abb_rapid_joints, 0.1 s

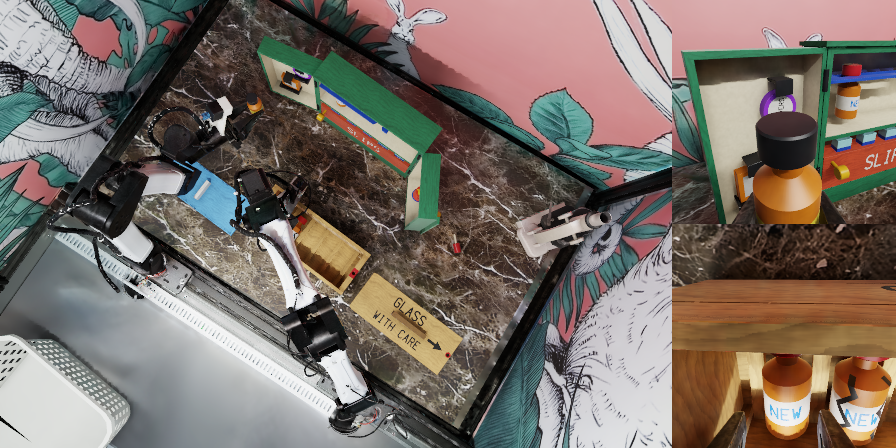R joints 58 132 114 -67 -2 62, 252 94 57, 3 9 -100, -9 -99 -9, 40. L joints 5 103 31 77 28 -1, 439 257 172, 91 -41 5, -41 -91 1, 31. Camera 203 -116 1229, 10 7 -99, 53 -85 0
T_ROB_R: MoveAbsJ [57.7,131.7,114.1,-66.6,-1.7,62.3], vmax, fine, tool0;
T_ROB_R: g_MoveTo 39.8;
T_ROB_L: MoveAbsJ [4.8,103.5,30.7,76.5,28.1,-1.1], vmax, fine, tool0;
T_ROB_L: g_MoveTo 31.5;

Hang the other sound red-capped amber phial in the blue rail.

T_ROB_R: MoveAbsJ [57.8,134.0,112.2,-63.9,-1.8,62.0], vmax, fine, tool0;
T_ROB_R: g_MoveTo 40.0;
T_ROB_L: g_MoveTo 21.2;
